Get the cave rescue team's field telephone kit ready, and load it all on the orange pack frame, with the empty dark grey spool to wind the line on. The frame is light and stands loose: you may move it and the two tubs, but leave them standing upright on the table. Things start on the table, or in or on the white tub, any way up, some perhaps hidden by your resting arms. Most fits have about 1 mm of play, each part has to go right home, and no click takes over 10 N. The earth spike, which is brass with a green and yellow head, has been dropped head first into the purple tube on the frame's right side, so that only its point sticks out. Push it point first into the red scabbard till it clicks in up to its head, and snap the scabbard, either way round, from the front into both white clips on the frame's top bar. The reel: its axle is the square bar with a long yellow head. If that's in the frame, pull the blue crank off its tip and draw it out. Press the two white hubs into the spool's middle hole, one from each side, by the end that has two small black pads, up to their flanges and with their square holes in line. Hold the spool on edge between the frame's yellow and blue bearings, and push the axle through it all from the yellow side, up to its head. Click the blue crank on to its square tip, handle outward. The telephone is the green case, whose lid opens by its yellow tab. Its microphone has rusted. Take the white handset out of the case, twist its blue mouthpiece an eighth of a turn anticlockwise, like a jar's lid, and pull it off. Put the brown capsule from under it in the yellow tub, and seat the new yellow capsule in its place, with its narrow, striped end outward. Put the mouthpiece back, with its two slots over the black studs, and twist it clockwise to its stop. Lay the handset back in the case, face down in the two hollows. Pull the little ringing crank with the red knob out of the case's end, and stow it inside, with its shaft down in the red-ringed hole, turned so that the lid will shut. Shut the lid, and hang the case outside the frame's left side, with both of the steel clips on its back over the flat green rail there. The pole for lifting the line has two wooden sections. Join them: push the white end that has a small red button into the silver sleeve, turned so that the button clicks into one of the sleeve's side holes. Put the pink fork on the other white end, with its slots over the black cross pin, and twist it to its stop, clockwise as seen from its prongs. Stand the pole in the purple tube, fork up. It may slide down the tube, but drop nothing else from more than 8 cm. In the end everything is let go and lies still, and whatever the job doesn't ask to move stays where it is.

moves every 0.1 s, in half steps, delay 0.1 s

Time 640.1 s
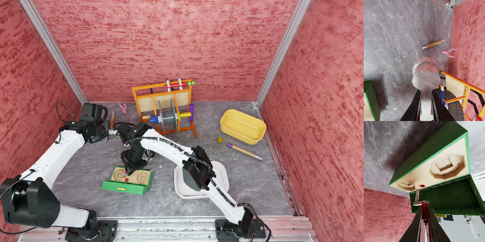C550 R441694333461585465570503429011 L410677378491582557506443582018

R514494489493500497490
R514494489493500497490
R516494488493500497490
R515494486493500497490
R513494487493500497490
R513490490
R510488489
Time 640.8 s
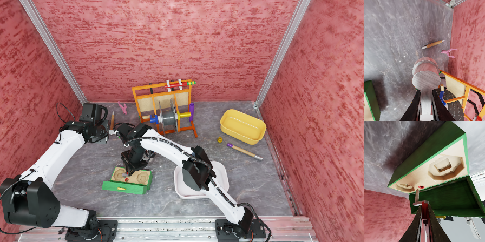C550 R441695332462585464570501429011 L410677378491582557506443582018

R510488489
R511488491
R513488490
R513486490
R513488490
R513488490
R513488490
R513488490
R513488490
R511486491
R509484495
R506482499
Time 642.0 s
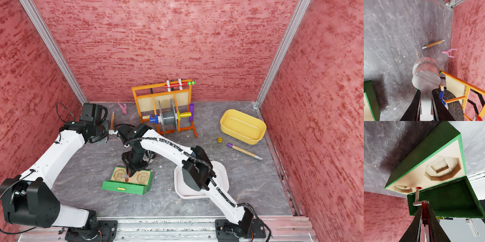C550 R442695331463585463570499429011 L410677378491582557506443582018

R506484499
R504486500
R503486501
R504486500
R504486500
R504488500
R504488500
R503488501
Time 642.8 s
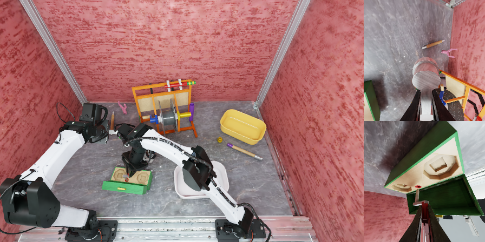C550 R442695331463585462570499429011 L410677378491582557506443582018

R503490501
R503488501
R503488501
R503488501
R503488501
R503490501
R503490501
R502490503
R502494503
R502496503
R501496502
